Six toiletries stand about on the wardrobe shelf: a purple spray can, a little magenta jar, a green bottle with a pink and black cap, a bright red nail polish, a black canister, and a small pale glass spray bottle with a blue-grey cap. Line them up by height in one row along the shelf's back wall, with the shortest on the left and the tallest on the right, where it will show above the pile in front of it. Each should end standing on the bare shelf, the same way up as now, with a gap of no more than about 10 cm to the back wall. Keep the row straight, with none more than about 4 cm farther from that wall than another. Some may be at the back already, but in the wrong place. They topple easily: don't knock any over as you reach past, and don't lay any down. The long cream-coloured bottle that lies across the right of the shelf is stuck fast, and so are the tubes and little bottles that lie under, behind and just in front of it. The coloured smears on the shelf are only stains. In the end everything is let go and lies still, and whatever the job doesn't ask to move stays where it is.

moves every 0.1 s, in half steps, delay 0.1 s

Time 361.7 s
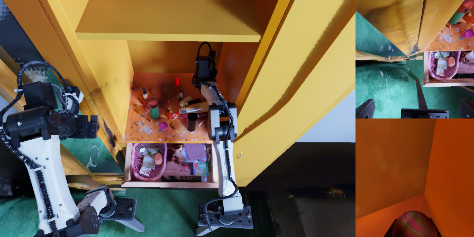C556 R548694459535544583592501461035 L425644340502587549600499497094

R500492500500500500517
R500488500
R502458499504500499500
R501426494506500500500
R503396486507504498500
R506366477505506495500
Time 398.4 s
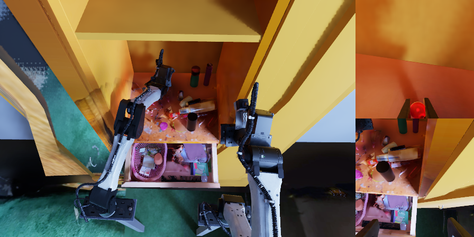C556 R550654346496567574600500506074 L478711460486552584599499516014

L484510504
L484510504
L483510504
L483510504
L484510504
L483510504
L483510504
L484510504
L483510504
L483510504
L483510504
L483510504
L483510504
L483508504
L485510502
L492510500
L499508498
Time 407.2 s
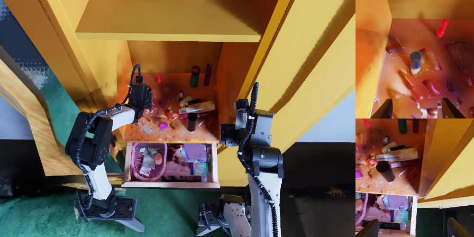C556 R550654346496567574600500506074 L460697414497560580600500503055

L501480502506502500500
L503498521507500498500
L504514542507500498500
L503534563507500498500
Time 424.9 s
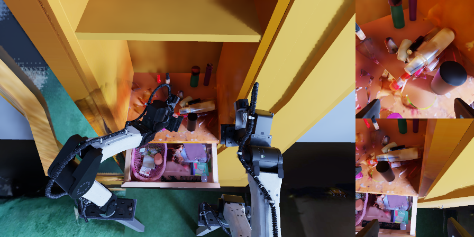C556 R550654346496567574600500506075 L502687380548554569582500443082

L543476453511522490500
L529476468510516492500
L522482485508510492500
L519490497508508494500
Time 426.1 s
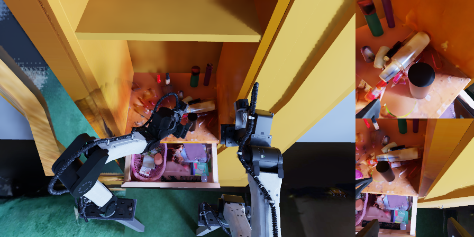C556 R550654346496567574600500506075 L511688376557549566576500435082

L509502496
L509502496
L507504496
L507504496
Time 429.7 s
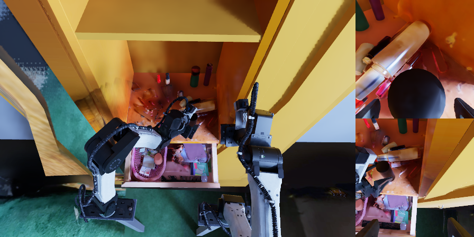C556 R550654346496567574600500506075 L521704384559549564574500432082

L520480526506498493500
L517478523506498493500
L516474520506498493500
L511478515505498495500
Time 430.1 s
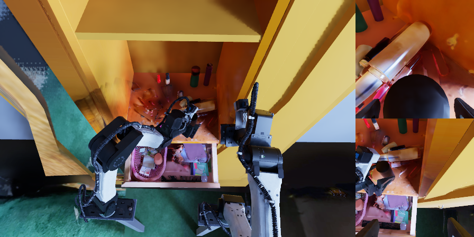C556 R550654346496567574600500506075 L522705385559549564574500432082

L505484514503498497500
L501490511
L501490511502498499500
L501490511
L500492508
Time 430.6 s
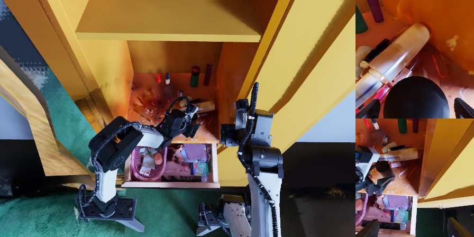C556 R550654346496567574600500506075 L522705385559548564574500432082

L500492508
L500492508
L500492510
L500492508
L502492509
L500492508
L500492508
L500492508
L500492508
L500492508
L500492508
L500492508
L502492509
L502492507
L502494507
L501496504
L501496504
L501498504
L499498506
L499496506
L501496504
L501496502
L501496504
L501496504500498500460
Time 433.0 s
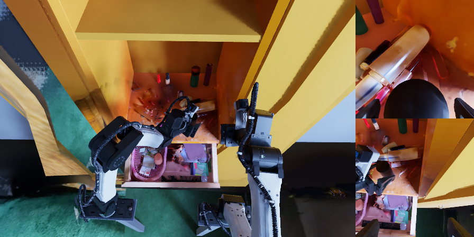C556 R550654346496567574600500506075 L522704385560548565574500432082

L501496504500498500460
L501496504500498500468
L499498504500498500487
L499498504500498500488
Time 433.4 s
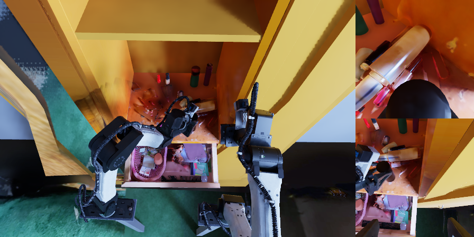C556 R550654346496567574600500506075 L522704385560548565574500432044

L499498504500498500489
L499466504503498497490
L499434504506498493490
L496398501506498493490
L494362499508498492490
L476326521511488490490
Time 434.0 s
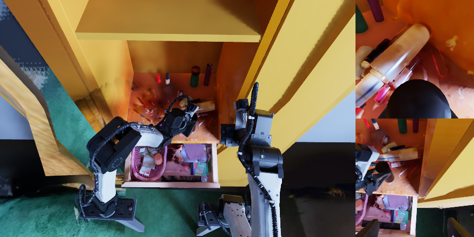C556 R550654346496567574600500506075 L521701384558551563574500432043

L480352524513488489490
L458360537511480490490
L440392559502472499490
L430400583495466503490
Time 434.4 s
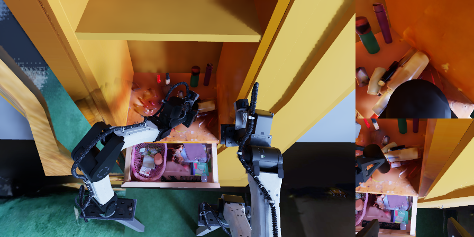C556 R550654346496567574600500506075 L519683389557547567576500435043

L439400596500466500490
L451420595500472498490
L462458587498476500490
L473494559493482502490
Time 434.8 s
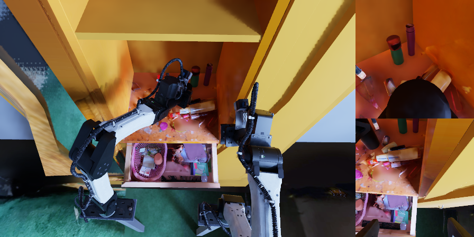C556 R550654346496567574600500506075 L513668404548545575584500446043

L470504561493484502490
L472492571498482500490
L471476592503482497490
L473470574505484495490
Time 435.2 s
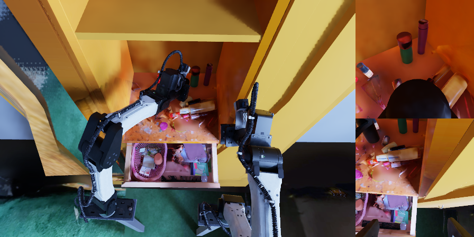C556 R550654346496567574600500506075 L511672414542550576587501451043

L478474573506488493490
L483480576504490493490
L489482586504492491490
L478488589504488493490
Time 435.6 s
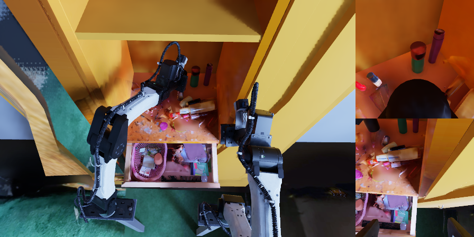C556 R550654346496567574600500506075 L508672427538549578590501456043

L472492586503486495490
L470492587505484495490
L475490568505486495490
L476504564505482497490
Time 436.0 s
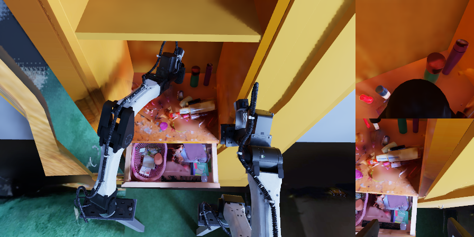C556 R550654346496567574600500506075 L505674440534548581592501461043

L477516566505478497490
L479526577505474495490
L475518558505478497490
L484526546505476495490
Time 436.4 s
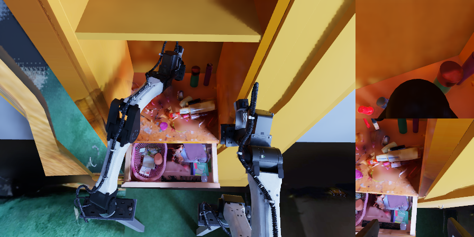C556 R550654346496567574600500506075 L505682449529548583594501466043

L499528539508474494490
L515528541515472491490
L513540538513476491490
L517538529512482493490
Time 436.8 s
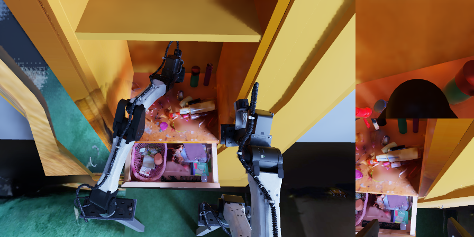C556 R550654346496567574600500506075 L504694453520550584597502476043

L515522529515486491490
L511500530517486490490
L507478529519488490490
L508470527519490490490
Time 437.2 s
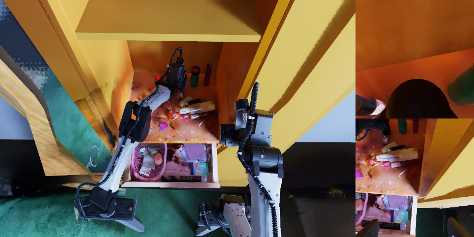C556 R550654346496567574600500506075 L506704455517552584598502479043

L507480522517492492490
L507484520515492491490
L508488518512492493490
L506494516510492494490
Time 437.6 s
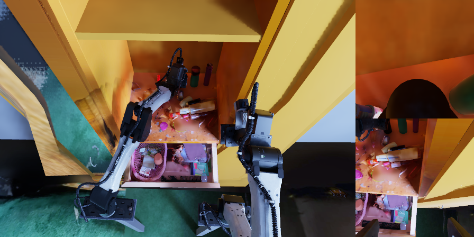C556 R550654346496567574600500506075 L507704457517549586598501480043

L505496514510494494490
L504498507507494496490
L503502505505494497490
L506504501502498499490
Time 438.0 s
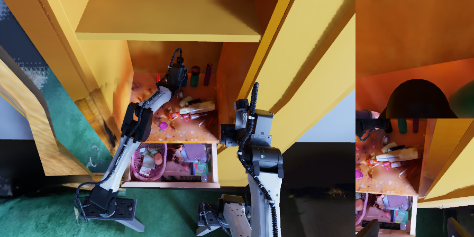C556 R550654346496567574600500506075 L507704458517548586598500480043

L506506500500502498490
L506506500
L506506500
L506506500
L506506500
L504506499
L504504499
L506506500
L504506499
L506506500
L504506499
L504506499
L504504499
L504506499
L506506500
L506506500
L504506499
L504506499
L504506499
L506506500
L504506499
L504506499
L504506499
L504506499
L504506499
L504506499
L503518497
L501530494498500500490
L501530494
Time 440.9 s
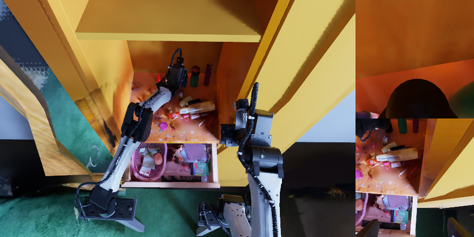C556 R550654346496567574600500506075 L507704459518545587598500480044

L500530492493500502490
L500530490491500504523
L500530490491500504523
L498530491491500504517
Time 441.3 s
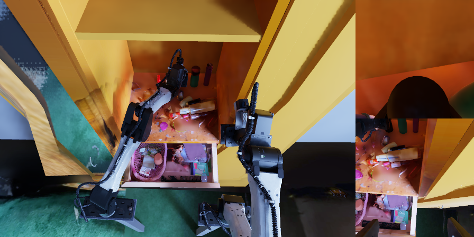C556 R550654346496567574600500506075 L507704459518545588598499480065

L498530491491500504500
L498530491491500504500
L498530491491500504500
L498530491491500504500
L498530491491500504500
L497486487493500502500
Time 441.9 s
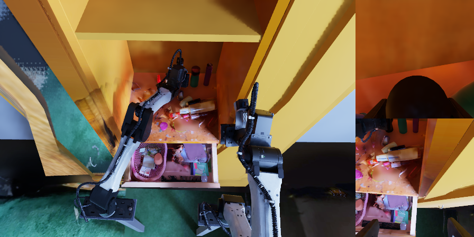C556 R550654346496567574600500506075 L507705458518545587598500480065

L494440484
L494384482502500499500
L494330484510500494500
L496322491515500491500
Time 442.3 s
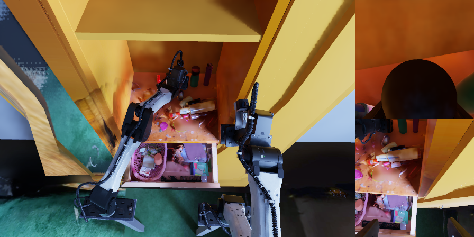C556 R550654346496567574600500506075 L506706456516552584598502480065

L499340496517500490500
L506378468513504491500
L511406439508508494500
L517408416508512492500
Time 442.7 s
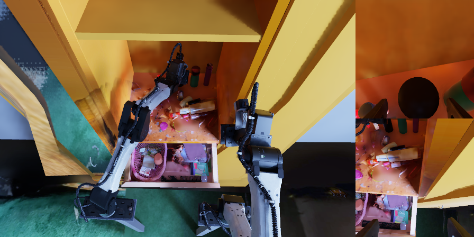C556 R550654346496567574600500506075 L506698451517552584598502479065

L512398419515512489500
L500396428520512486500
L484406434522510487500
L485410461522508487500
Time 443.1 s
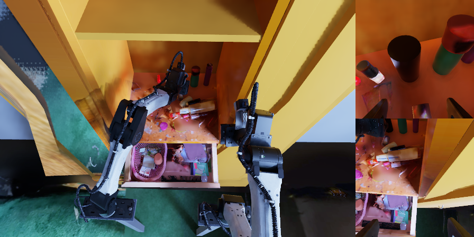C556 R550654346496567574600500506075 L506699437521556580597502474065

L483414461521508489507
L481416454521510489507
L471422435517512492500
L482412458519510490500
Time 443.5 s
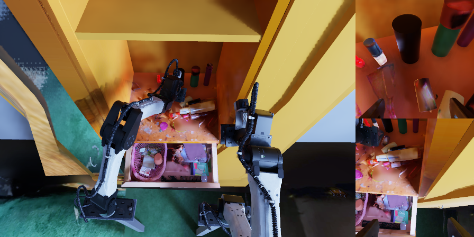C556 R550654346496567574600500506075 L501701425524557579596501471072

L476408465521510491500
L464412462521510491500
L448422446518510492500
L457422466518506492500
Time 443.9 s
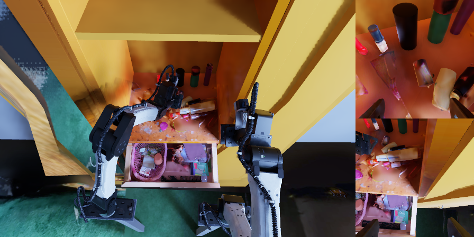C556 R550654346496567574600500506075 L497699415528557577594500466072

L463422466520506493500
L470430455520510493500
L465442434518512492500
L476438457518510492500
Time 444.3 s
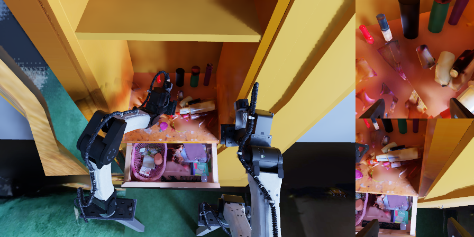C556 R550654346496567574600500506075 L491699405530557576593500463072

L481438460521508491500
L485444455521510491500
L478456433518510492500
L487450453518510492500
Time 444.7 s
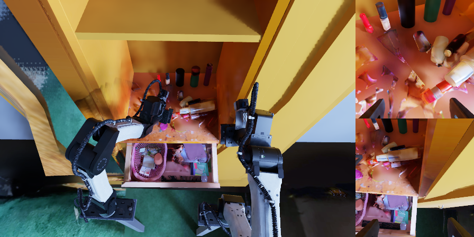C556 R550654346496567574600500506075 L487701395533557575592499460072

L489444454521510491500
L486444449521510491500
L480454431518510492500
L489452454518510492500
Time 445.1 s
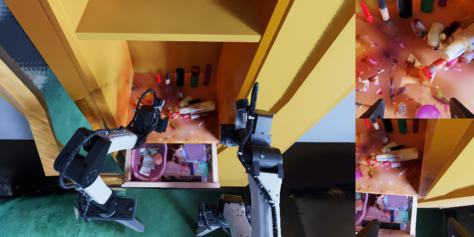C556 R550654346496567574600500506075 L483701385536556575591499458072

L495452455518510492500
L493456455518510492500
L488460448516510494500
L493460455516510494500
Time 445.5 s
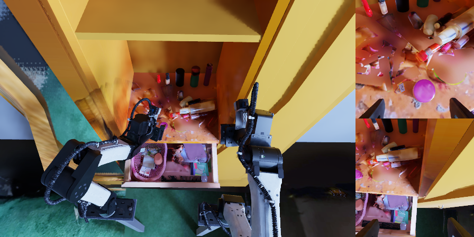C556 R550654346496567574600500506075 L480701376538554575589499455072

L498460468516508494500
L503472480514508493500
L508480494514508495500
L510482502514506495500
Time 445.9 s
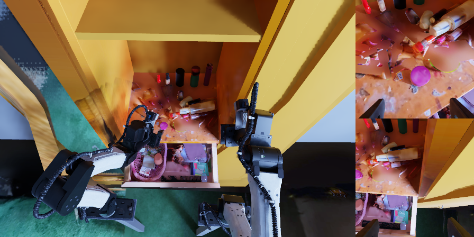C556 R550654346496567574600500506075 L479702371540553574588499453072

L513484505514506495500
L511490505512506495500
L512492503512506495500
L511490505512506495500
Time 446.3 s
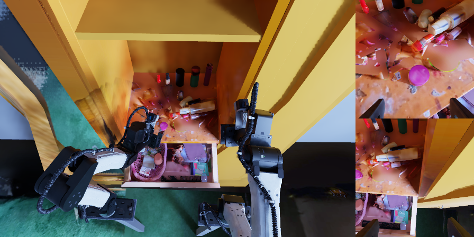C556 R550654346496567574600500506075 L480704372541553574588499453072

L509484504512506495500
L509478504512506495500
L507474504514504495500
L507474504511504497500
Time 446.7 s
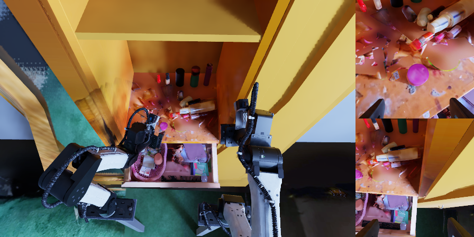C556 R550654346496567574600500506075 L480705372542552575588499452072

L506478501511504497500
L505478503509504498500
L503478503509504498500
L503478503509504498500
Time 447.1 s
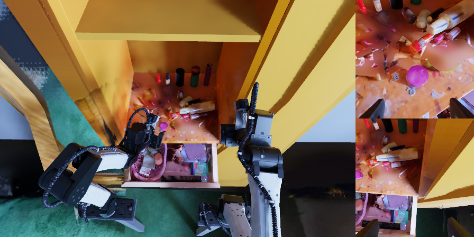C556 R550654346496567574600500506075 L480704372542551575588499452072

L504480501509504498500
L504480501509504498500
L504480501509504498500
L504478501509504498500
L504478501509504498500
L504480501509502498500
L503480503509502496500
L503480503507502496500
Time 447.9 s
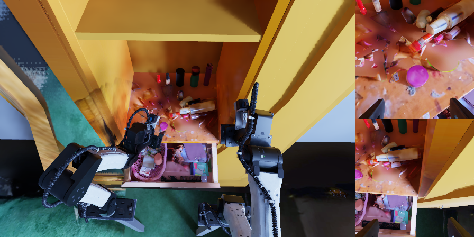C556 R550654346496567574600500506075 L480704372542551575587499451072

L503480503507502496500
L503480503507502498500
L503480503507502498500
L503480503507502498500
L503482503507502498500
L503480503507502498500
L503482503507502498500
L503482503507502498500
L503482503507502498500
L503482503507502496500
L515488524507502496500
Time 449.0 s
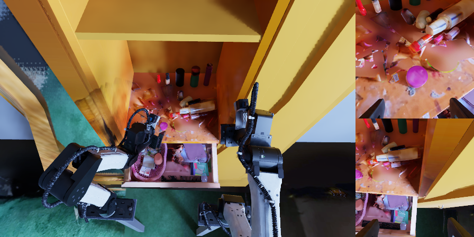C556 R550654346496567574600500506075 L481704372543550575587500451072

L526498546510502494500
L536520563507500496500
L540518572512500493500
L538506569517500492500
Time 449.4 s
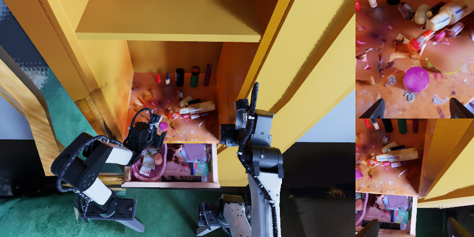C556 R550654346496567574600500506075 L484712377542553574587500450072

L531492557517500490500
L527486550517500492500
L524486545515500491500
L521492540512500493500
